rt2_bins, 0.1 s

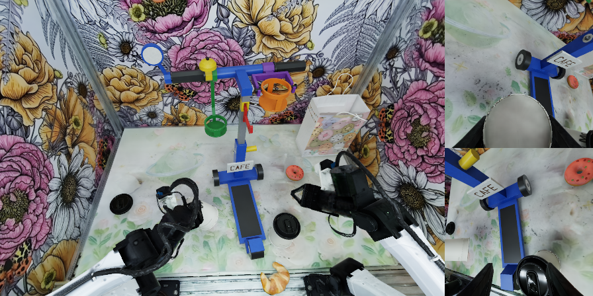R 218 -186 226, 57 40 -72, -1 -87 -49, 58. L 210 165 177, 79 -25 -56, 11 -84 52, 64. Camera -109 72 860, 64 -2 -77, -3 -100 0

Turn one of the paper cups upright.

0 127 138 129 141 128 124 79 132 126 133 113 128 131 86
